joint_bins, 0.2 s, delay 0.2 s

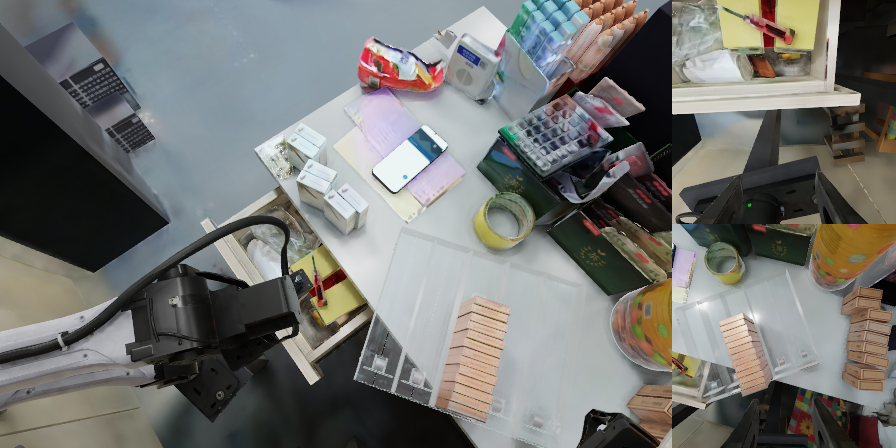R joints -12 77 99 -85 -7 -11, 274 -243 766, 48 3 -88, 2 -100 -2, 36. L joints -35 53 41 -73 -3 -18, 116 135 555, 12 -2 -99, -28 -96 -1, 50. Camera 150 -1 1218, 25 20 -95, 64 -77 0

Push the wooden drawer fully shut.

128 128 128 128 128 128 101 127 144 102 163 130 128 139
